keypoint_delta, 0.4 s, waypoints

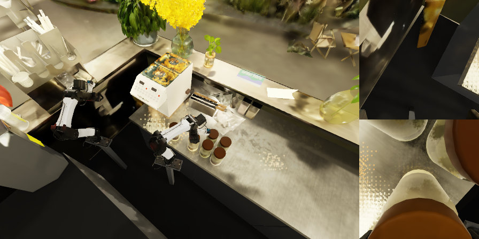R 119 1059 527, 20 98 1, 4 0 -100, 80. L -643 944 819, 13 80 58, 99 -5 -14, 94. Camera 1226, 0 84 54, 100 0 0

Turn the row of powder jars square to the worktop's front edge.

R507515505481510500483497472 L500500500505500499496500501
